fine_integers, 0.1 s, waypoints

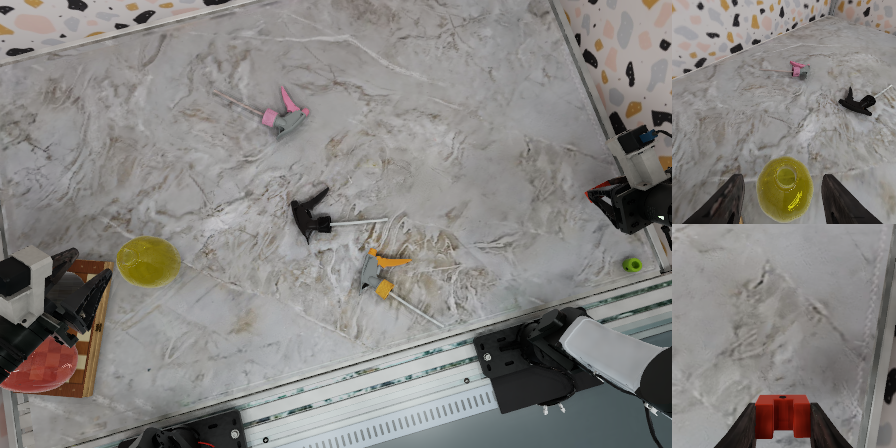R 210 -472 75, 47 12 -87, 20 -98 -2, 36. L 291 311 187, 62 -64 -44, -71 -70 1, 53. Camera 155 0 764, 17 -4 -98, -27 -96 0
20979,-47159,7514,-29594,-2891,-7627,3618,29079,31143,18704,21831,-9051,13449,5283

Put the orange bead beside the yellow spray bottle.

21146,-47523,8488,-29644,-2941,-7859,2945,29051,31155,18666,21829,-9049,13488,5304
